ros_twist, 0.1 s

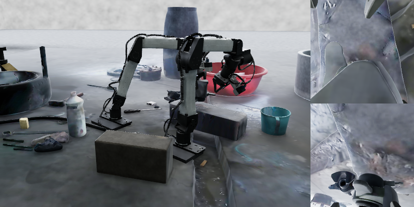R 293 -231 216, 22 44 -87, -98 11 -19, 49. L 279 -126 213, -6 -55 -83, -100 5 4, 65. Camera -885 -864 558, 71 64 -31, 67 -74 0

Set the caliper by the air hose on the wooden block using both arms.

right_twist: {linear: {x: -0.001, y: 0.001, z: 0.004}, angular: {x: 0.00, y: 0.00, z: 0.00}}
right_gripper: {position: 0.049}
left_twist: {linear: {x: 0.004, y: -0.020, z: -0.006}, angular: {x: 0.01, y: 0.04, z: -0.05}}
left_gripper: {position: 0.024}
